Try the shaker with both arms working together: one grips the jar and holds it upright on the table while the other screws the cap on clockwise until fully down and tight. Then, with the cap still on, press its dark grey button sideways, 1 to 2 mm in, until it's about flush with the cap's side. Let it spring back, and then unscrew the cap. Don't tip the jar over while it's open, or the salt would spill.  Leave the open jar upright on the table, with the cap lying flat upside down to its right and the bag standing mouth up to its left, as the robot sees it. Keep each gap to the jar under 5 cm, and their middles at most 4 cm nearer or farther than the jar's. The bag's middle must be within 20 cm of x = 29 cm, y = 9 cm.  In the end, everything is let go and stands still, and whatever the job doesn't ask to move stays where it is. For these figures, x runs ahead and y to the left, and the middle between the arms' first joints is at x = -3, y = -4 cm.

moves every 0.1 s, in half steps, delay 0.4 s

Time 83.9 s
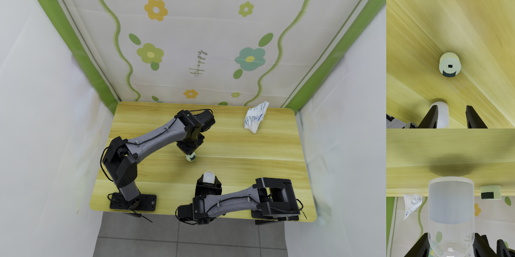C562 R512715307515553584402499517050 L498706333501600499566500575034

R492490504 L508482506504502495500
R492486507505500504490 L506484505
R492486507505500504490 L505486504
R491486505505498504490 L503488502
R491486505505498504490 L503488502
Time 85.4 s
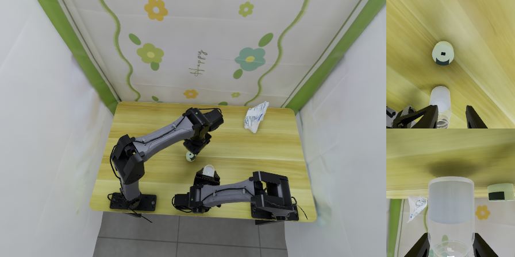C562 R513716314522555581404499527050 L504703332501600497566501575034

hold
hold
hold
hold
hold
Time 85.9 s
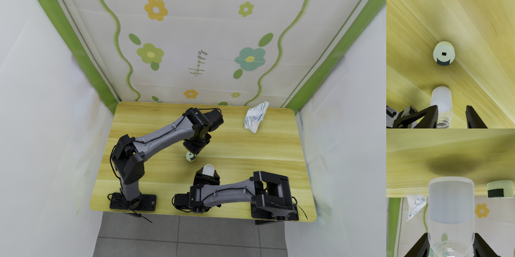C562 R512715315522553582404498526050 L504703332501600497566502575034

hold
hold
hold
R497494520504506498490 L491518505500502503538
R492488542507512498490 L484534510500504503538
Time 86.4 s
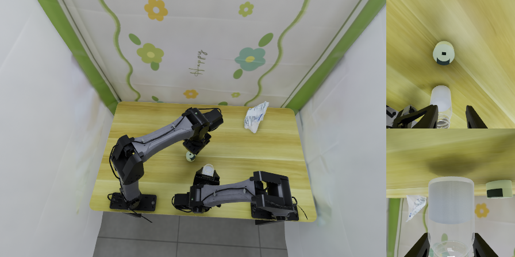C562 R512715315521554582404498526050 L504703332501600498566501575034

R489492553508514496490 L474558517499508504520
R493508551509514489490 L475572529502510501500
R502536527504506482490 L483564535504510498500
R508554509500502480490 L493552535507510495500
R508544499500500484490 L506528531508508493500
R507538498500500487490 L510518526508506493500
